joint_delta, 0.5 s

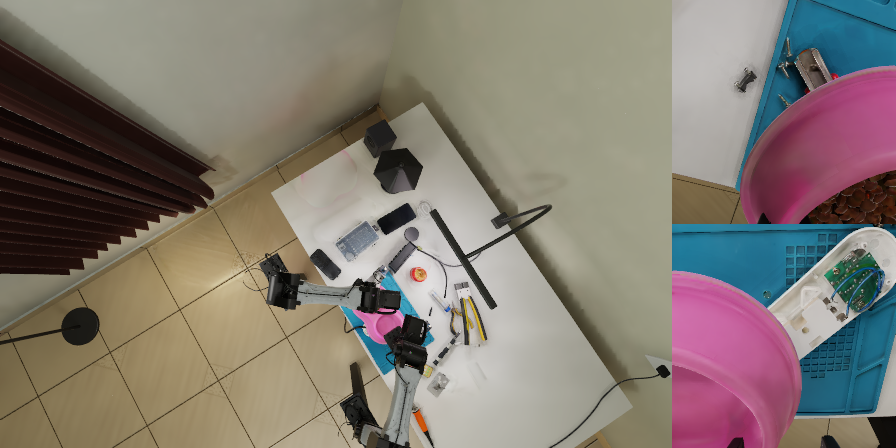R joints 41 106 90 -77 0 39, 252 -84 126, -4 -3 -100, 2 -100 3, 37. L joints -38 98 78 -71 0 -58, 240 110 114, -1 0 -100, 33 -95 0, 12. Camera 207 216 1360, 7 12 -99, 85 -52 -1

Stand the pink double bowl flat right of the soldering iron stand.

R499496463554499500499 L500500500500500500493
